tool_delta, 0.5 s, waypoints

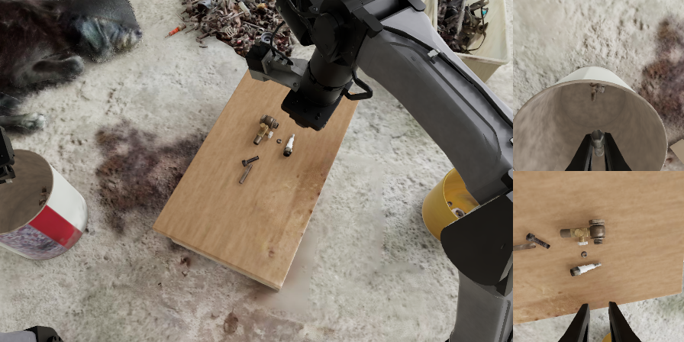R 73 519 367, -13 98 18, 52 -9 85, 20. L -414 561 285, -6 98 17, 90 -2 43, 13. Camera 723, -1 89 46, 100 1 0

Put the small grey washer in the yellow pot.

R511489536506491495499 L510496528500511510495
